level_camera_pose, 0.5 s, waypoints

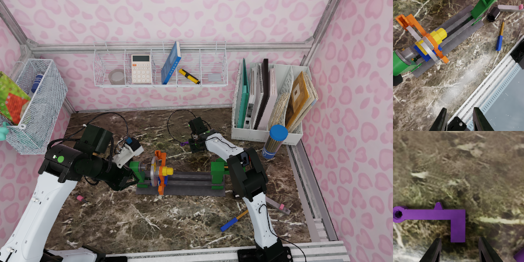R 5 963 590, -15 89 44, 95 0 32, 44. L -198 678 292, 48 87 15, 72 -28 -64, 29. Camera 979, 0 82 57, 100 0 0
R501741398485589544595500532044 L451669323548587515572472436029

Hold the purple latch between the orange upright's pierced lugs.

R500741399483588545594501534043 L451669323548587515572471436029
